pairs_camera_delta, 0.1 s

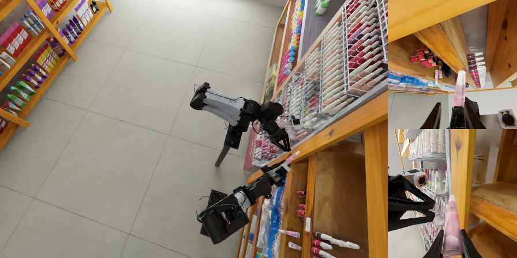R 396 151 812, 78 -60 18, 63 72 -31, 22. L 410 88 830, 52 84 -15, -15 -9 -99, 30. Camera 1019, 0 -39 -92

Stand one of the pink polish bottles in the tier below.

R: grip=-22 | L: position x=+0 y=-5 z=-13 rotation rx=-1.0 ry=+2.5 rz=-1.1 grip=+1
